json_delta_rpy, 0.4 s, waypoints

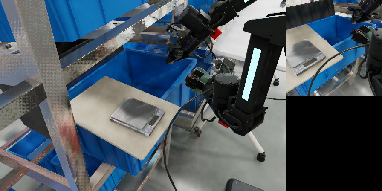R 493 -85 169, 59 5 -81, 31 91 28, 27. L 352 -14 181, 58 -81 -12, 74 46 49, 69. Camera 210 635 610, 38 -68 -62, -87 -49 0

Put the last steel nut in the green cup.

{"right": {"position": {"x": -127.1, "y": 24.4, "z": 59.1}, "rotation": {"roll": 19.5, "pitch": 11.6, "yaw": 4.2}, "grip": 0.23}, "left": {"rotation": {"roll": 0.1, "pitch": 0.1, "yaw": 0.0}, "grip": 0.72}}
